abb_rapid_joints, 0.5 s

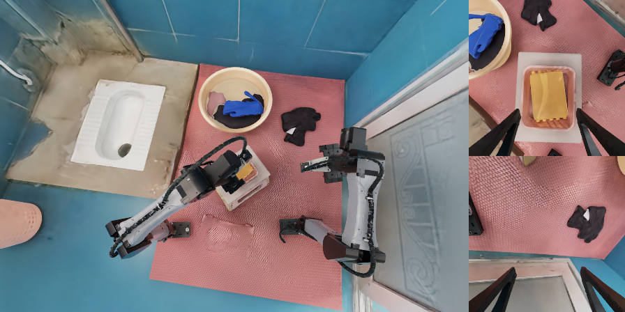R joints -10 79 88 -88 -1 -105, 246 -353 251, 20 -2 -98, 98 9 20, 93. L joints -56 93 101 -68 0 -1, 220 -9 280, 28 -41 -87, -82 -57 1, 82. Camera 87 -14 975, 27 1 -96, -3 -100 -2
T_ROB_R: MoveAbsJ [-10.1,79.1,88.2,-87.8,-0.5,-105.3], vmax, fine, tool0;
T_ROB_R: g_MoveTo 93.2;
T_ROB_L: MoveAbsJ [-55.7,93.0,101.2,-68.4,-0.1,-0.6], vmax, fine, tool0;
T_ROB_L: g_MoveTo 81.7;

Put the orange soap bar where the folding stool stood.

T_ROB_R: g_MoveTo 92.2;
T_ROB_L: MoveAbsJ [-56.7,96.2,96.3,-61.2,-1.5,-2.9], vmax, fine, tool0;
T_ROB_L: g_MoveTo 81.6;
